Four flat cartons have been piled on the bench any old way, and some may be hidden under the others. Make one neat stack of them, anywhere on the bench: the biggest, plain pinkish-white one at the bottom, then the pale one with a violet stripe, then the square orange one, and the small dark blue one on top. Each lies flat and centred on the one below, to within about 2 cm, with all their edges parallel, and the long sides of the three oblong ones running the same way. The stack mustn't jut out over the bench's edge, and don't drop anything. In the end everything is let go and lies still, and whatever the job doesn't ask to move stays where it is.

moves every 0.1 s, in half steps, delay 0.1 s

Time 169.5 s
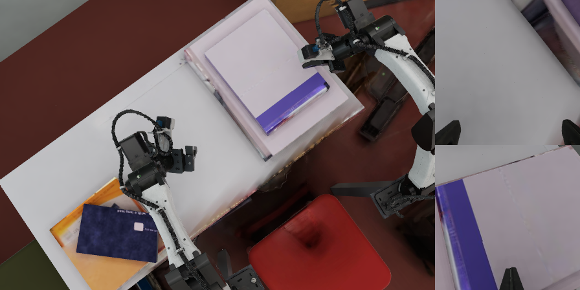C584 R556786330434572478472503596000 L467795271530586541594466503094

L390490360442414490500
L387504363440414488500
L388510367446414488500
L390522369450412489500
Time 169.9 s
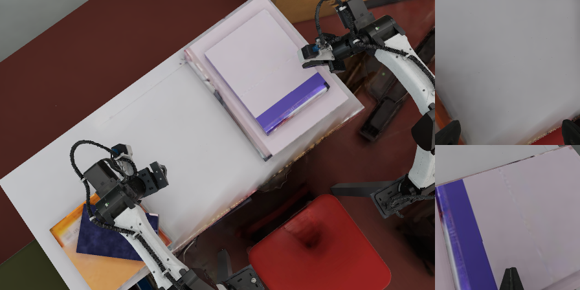C584 R556786330434572478472503596000 L448790252519592533581466548094

L396550368454408488500
L396570371457406488500
L393570374461406492500
L390566377463404493500
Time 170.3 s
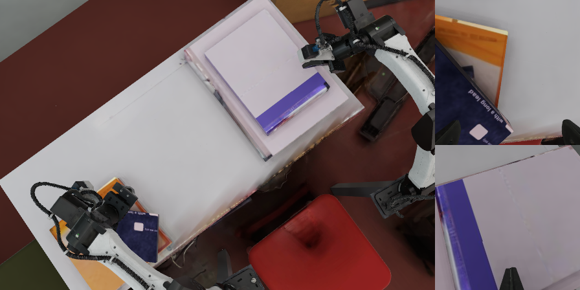C584 R556786330434572478472503596000 L430793232510596527548472583094

L392568376464404494500
L392566376464404494500
L397566373464404492500
L403564370461404489500
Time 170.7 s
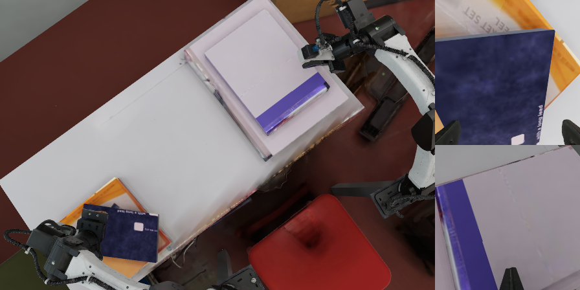C584 R556786330434572478472503596000 L415800213505598518503482598094

L405568369463404490500
L412572368461404489500
L426574380464412489500
L433576390467418489500
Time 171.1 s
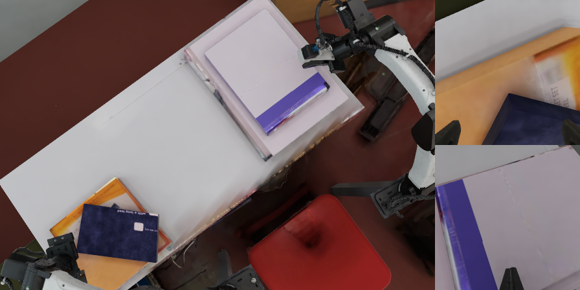C584 R556786330434572478472503596000 L398807195500600510459491591094

L449570420474438493500
L459564444479452497500
L488548472486472498500
L502538491489486500500
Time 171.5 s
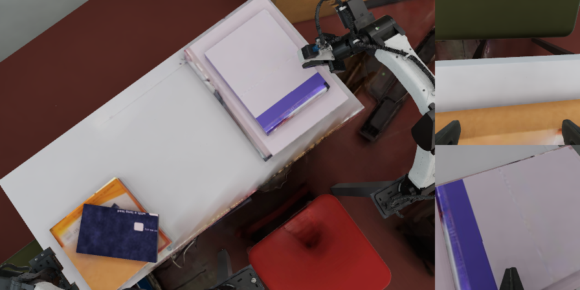C584 R556786330434572478472503596000 L390813188500600505437496578094

L513538495489492498500
L521536495488494495500
L510516493490494499500
L504508493490496502500
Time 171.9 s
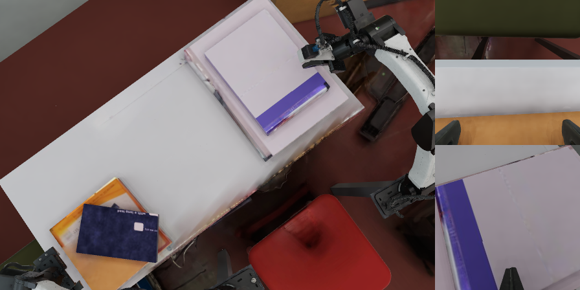C584 R556786330434572478472503596000 L393818187503600505436498577094

L501504493490496502500
L501504493490496502500
L503504494490496502500
L503504494490496502500
L503504494490496502500
L504504493490496502500
L503504494490496502500
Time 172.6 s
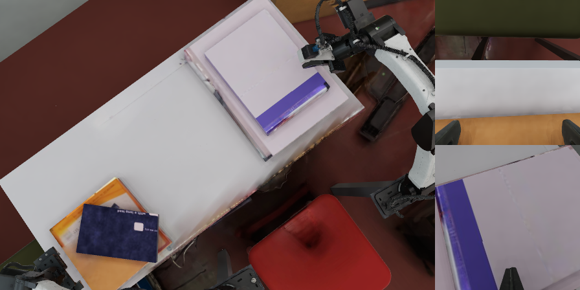C584 R556786330434572478472503596000 L392818187502600505435498576094

L503502494490498502500
L501498493490498502500
L501498493490498502500
L501498493490498502500
L501498493490498502500
L501498493490498502500
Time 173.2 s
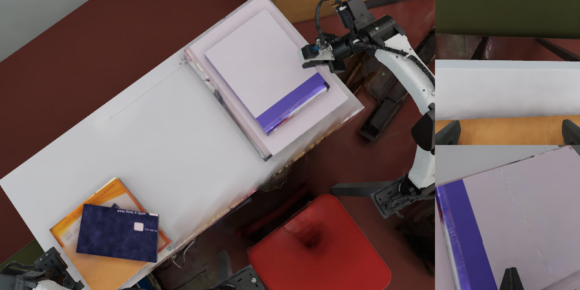C584 R556786330434572478472503596000 L393819187503600504435498576094

L501498496492500503500
L503498497494500503500
hold
L497496497
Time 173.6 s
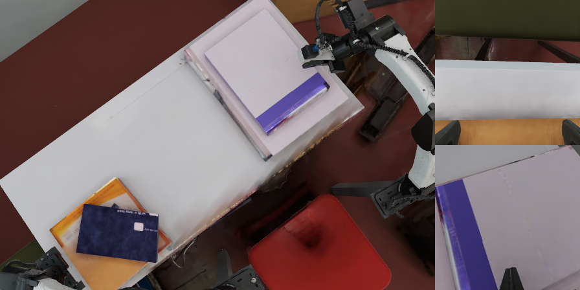C584 R556786330434572478472503596000 L393819187502600501435500576094

L497496497
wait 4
L499500501
L497504503499498504500
L507514510
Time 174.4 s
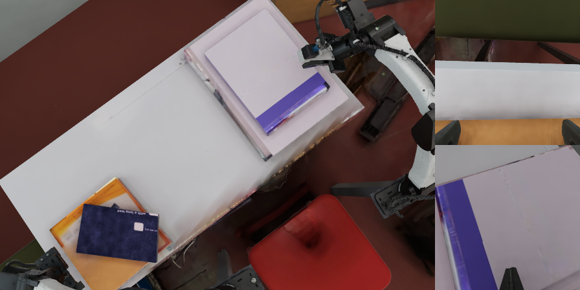C584 R556786330434572478472503596000 L393819186501600501434500575094

L516520518
L521516522
L521512525500500500500
L528512526505502491500
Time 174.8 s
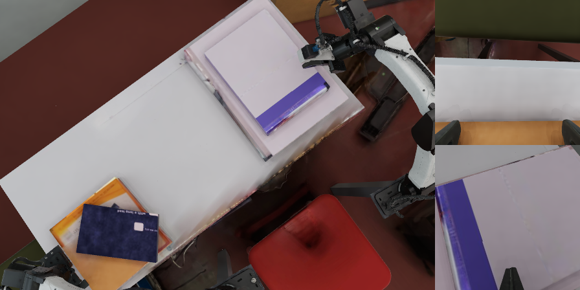C584 R556786330434572478472503596000 L395820187497600498434500575094

L534514528506502484500
L542514534512502478500
L554514542516502471500
L573510556523500464500
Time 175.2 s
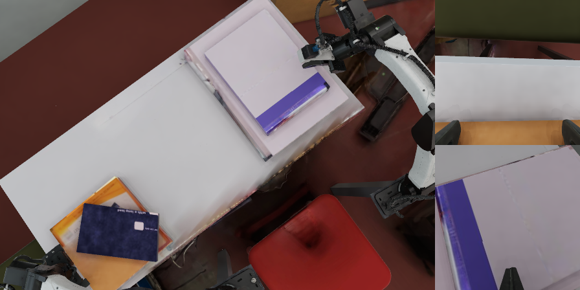C584 R556786330434572478472503596000 L395820188498600498435500576094

L589508569528500458500
L595506574529498456500
L598506574529498456500
L598506571528498458500
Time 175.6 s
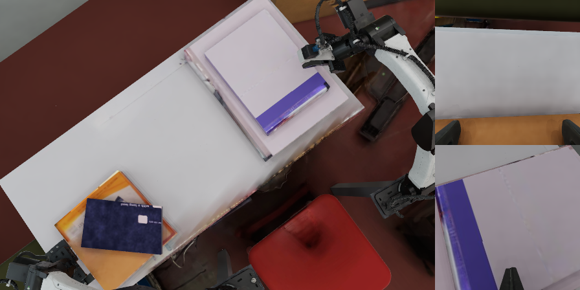C584 R556786330434572478472503596000 L401820194506600506435499576094

L598504568525498458500
L592502566522500461500
L588502564521500465500
L583502563519500471500
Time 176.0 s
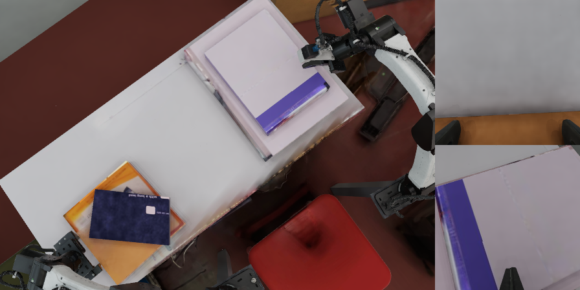C584 R556786330434572478472503596000 L407821201514598513434499575094

L579502565517500475500
L575502566516500480500
L571500565516500480500
L569500564515498481500
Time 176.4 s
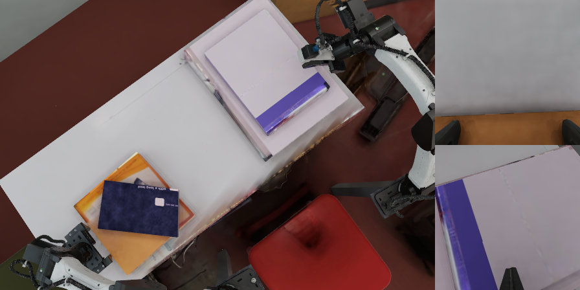C584 R556786330434572478472503596000 L415821208518597516435500576094

L569500561515498481500
L570502559513498482500
L569502561513498482500
L569502561512498481500
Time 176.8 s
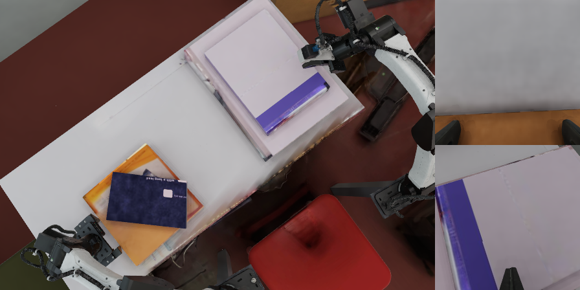C584 R556786330434572478472503596000 L422821214520596518435499576094

L569500561511498483500
L570500559511498483500
L570500559511498483500
L572500558511498483500
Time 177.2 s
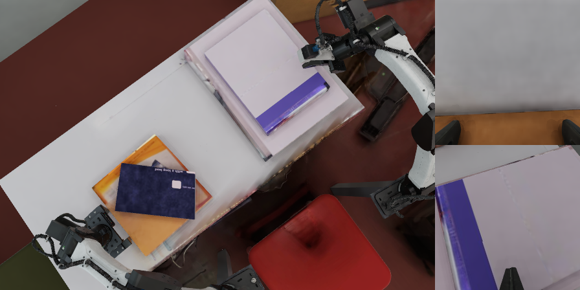C584 R556786330434572478472503596000 L429821221521596519435500576094

L570502557511498483500
L570500557509498484500
L569500558509500484500
L570500557509500484500
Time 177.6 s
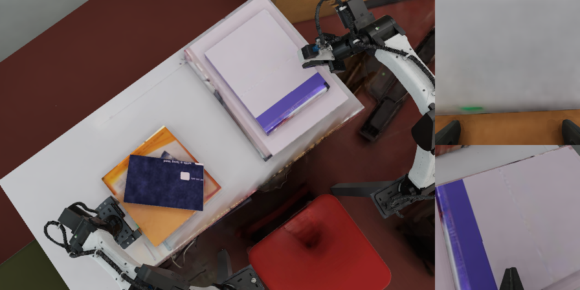C584 R556786330434572478472503596000 L436821227522596519435500576094

L570500557509500484500
L570500554509498484500
L569500552508500483500
L563500544508500483500
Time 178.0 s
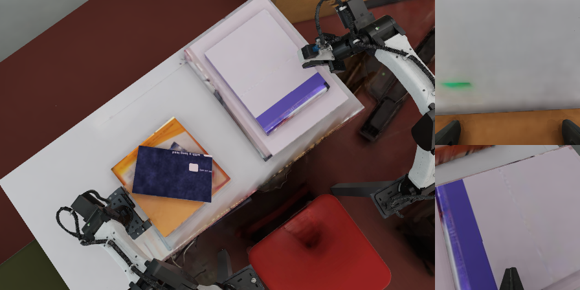C584 R556786330434572478472503596000 L443821234522595520435499576094

L557500539508502483500
L538494518505502486500
L523490502502504489500
L504486487500502492500
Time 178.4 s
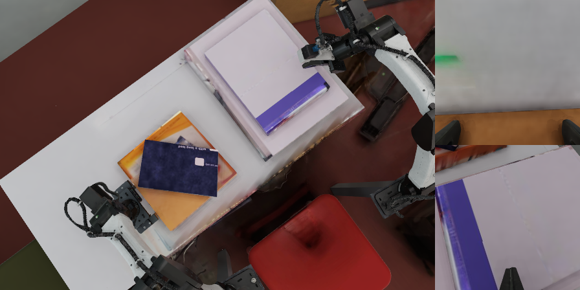C584 R556786330434572478472503596000 L445821237523595520436500576094

L490480475497502494500
L483478474
L479476475500500497500
L484482482
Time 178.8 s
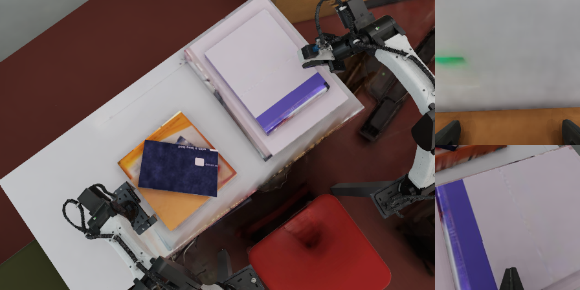C584 R556786330434572478472503596000 L444819235523595520435499576094

L497488486
L501490490497504494500
L502490491497504494500
L502490491500504494500
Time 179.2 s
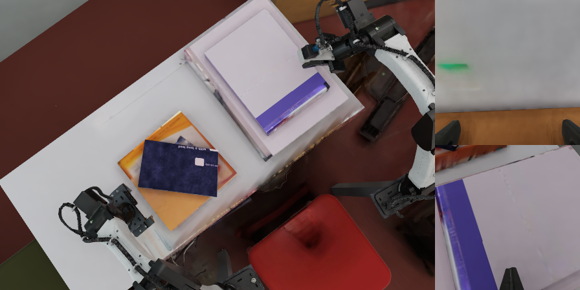C584 R556786330434572478472503596000 L443819234522595520434499576094

L501492493500504494500
L503492494500504494500
L503492494500502494500
L501492493500502494500
L503492494500502494500
L503492494500502494500
L501492493500502494500
L501492493500502494500
L503492494500502494500
L503492494500502494500
L503492494500502494500
L503492494500502494500
L503492494500502494500
L501494493
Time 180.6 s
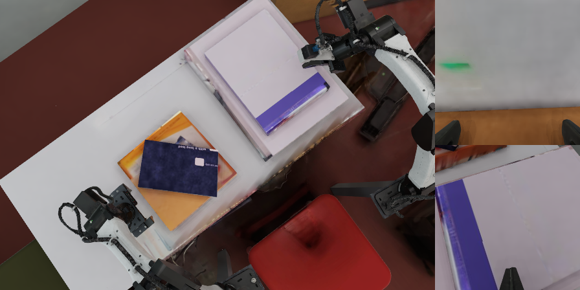C584 R556786330434572478472503596000 L443818234523595520435500576094

L500496494
L501500496
hold
hold
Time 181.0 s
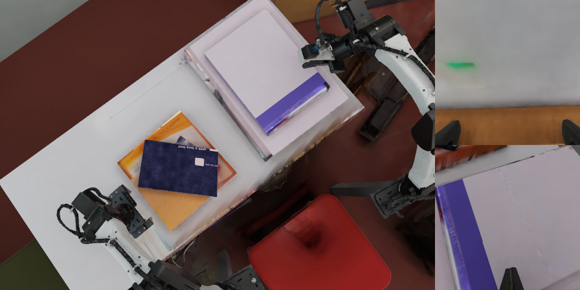C584 R556786330434572478472503596000 L443818233523595519435500576094

hold
R491490495503504503500 L507486498
R483480489506508503500 L511470497498502496500
R464482475503508503500 L511452497499510501500
R445490463500508503500 L508436500502518507500
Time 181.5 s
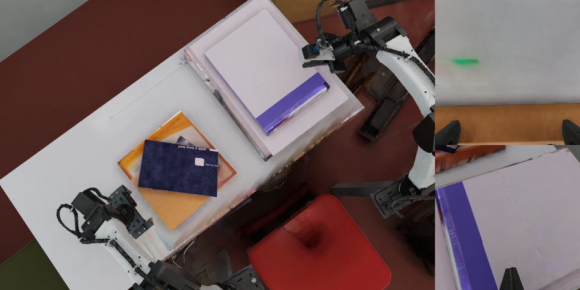C584 R554782329433572481473500596000 L443815233525595519436502577094

R426522453489508500500 L515440498506534514500
R419552452479510497500 L524454495508544518500
R409550460475510501500 L524476503512560528500
R401542466472508504500 L523496513517572538500
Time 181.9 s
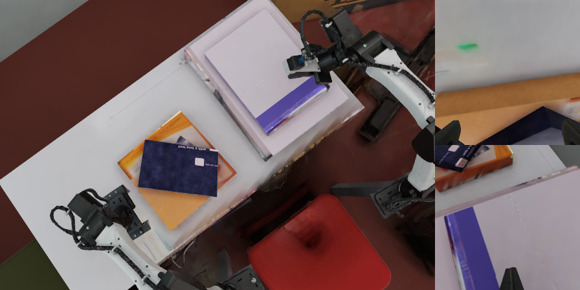C584 R542782320432569478473504596000 L444805233519596521450491586094

R401548469469508504500 L526510516520580540500
R402550467468508503500 L522514520522582544500
R401538466471508505500 L518510522525582547500
R400528467472508507500 L517508523525584547500
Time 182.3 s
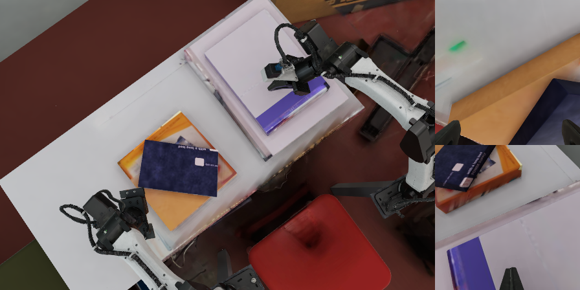C584 R529787313431566471475516595000 L450805233512597523487478597094

R398528466473508508500 L520504529529584546500
R399532464472508507500 L523504532531584543500
R401536463472508507500 L525504532533584544500
R399536464472506507500 L527504533533584544500
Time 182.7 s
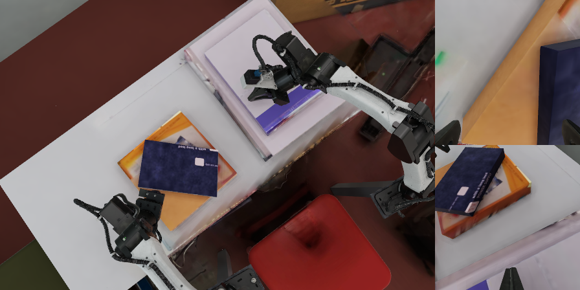C584 R516789306429561465477526594000 L455805233505595530529470591094

R399534464472506507500 L528502534533586544500
R399532464473506508500 L528498537534586545500
R401532463473506508500 L528498537536586544500
R399534462475506510500 L530498536536586544500
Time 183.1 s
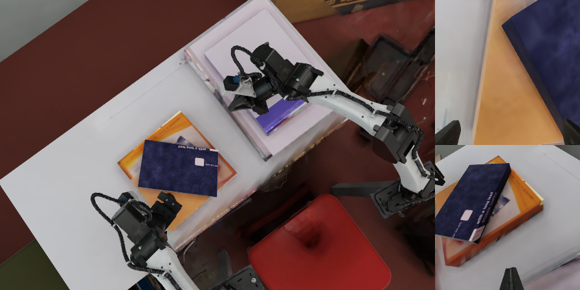C584 R502792300427555460478535591000 L460806233502592538566470569094

R401538463475506512500 L530496536536588544500
R402542462476504514500 L533496535536588544500
R408550461476504511500 L534496534536588544500
R409556463476504508500 L537496534536586544500
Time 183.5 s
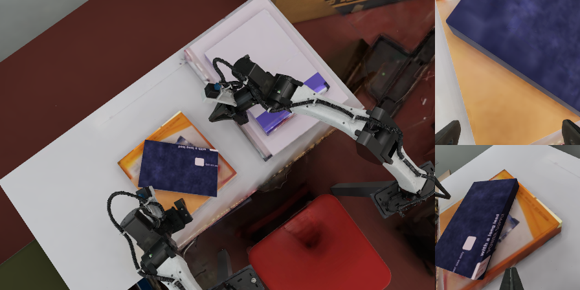C584 R489796293424548456478544587000 L465806234503588547591478535094

R415560462478504504500 L532496533536580541500
R422564464477504501500 L531496534536574538500
R435562470482504499500 L521506536530558530500
R448562477487506499500 L514518535524544522500
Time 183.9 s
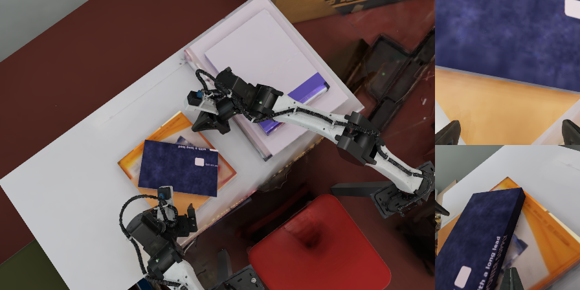C584 R478802287423543453478552583000 L469806236507584554600491501094

R465558484493504499500 L506520535518526516500
R477556490 L501522534515514511500
R484548494 L504524528510508504500
R487546496 L505524524507506501500
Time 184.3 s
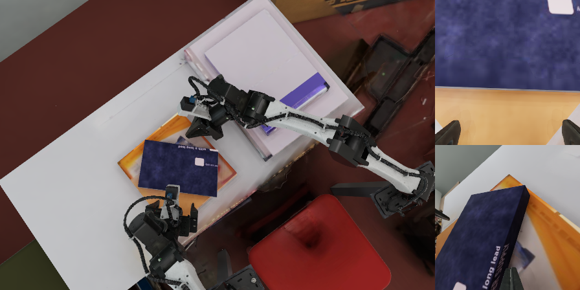C584 R475804284423542452479554581000 L469807238506582557600498492094

R490548499 L506522520507506501500
R491550498 L506520517507506501500
R493552499 L505518515506504500500
R494552497 L505516515506504500500
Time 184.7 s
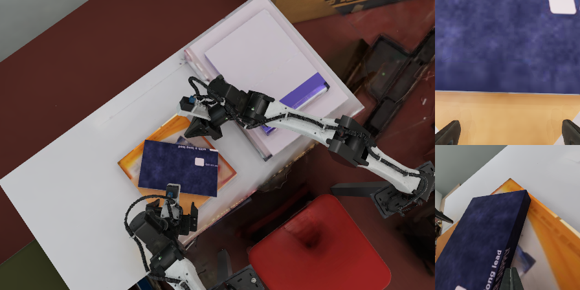C584 R475804284423541452478554581000 L469808238506582557600498492094

R494552497 L506516517506504500500
R494552497 L505516515506504500500
R494552497 L505516515506504500500
R494552497 L505516515506504500500
R496550499 L505514515506504500500
R496548499 L505516515506504500500
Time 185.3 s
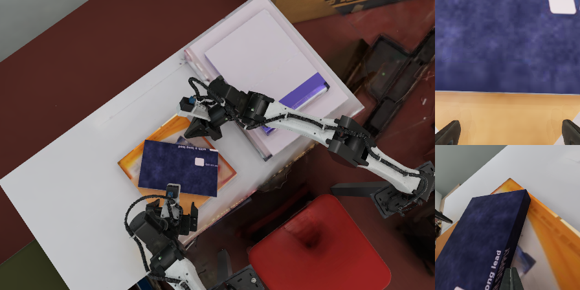C584 R474804284422541452478554581000 L469808239506582557600498492094

R496548502 L505512515506504500500
R496548502 L503508514507504501500
R496546502 L503508514507504501500
R497548500 L505508513506504500500
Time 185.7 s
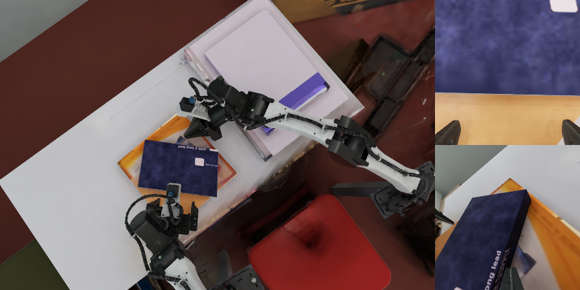C584 R474804284422541452478554581000 L469809239506582557600498491094

R497548500 L505508513506504500500
R497542500 L505506513506504500500
R497532500 L503506514506504500500
R497526500 L505506513506504500500
